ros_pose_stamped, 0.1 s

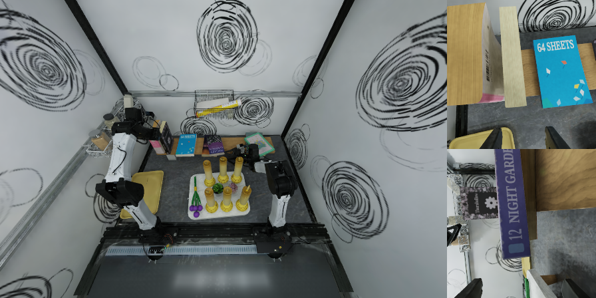R 434 -72 141, 32 92 -21, -6 -20 -98, 73. L 451 338 323, 62 -4 -78, -6 -100 0, 40. Camera -110 -40 885, 63 -1 -78, -1 -100 0
right_pose: {position: {x: 0.4340, y: -0.0723, z: 0.1406}, orientation: {x: -0.766, y: 0.128, z: -0.107, w: 0.621}}
right_gripper: {position: 0.0732}
left_pose: {position: {x: 0.4506, y: 0.3383, z: 0.3233}, orientation: {x: 0.943, y: -0.031, z: 0.331, w: 0.009}}
left_gripper: {position: 0.0403}

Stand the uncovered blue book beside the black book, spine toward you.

right_pose: {position: {x: 0.4341, y: -0.0722, z: 0.1401}, orientation: {x: -0.767, y: 0.129, z: -0.105, w: 0.620}}
right_gripper: {position: 0.0721}
left_pose: {position: {x: 0.4296, y: 0.3282, z: 0.3012}, orientation: {x: 0.904, y: -0.204, z: 0.375, w: 0.009}}
left_gripper: {position: 0.0500}
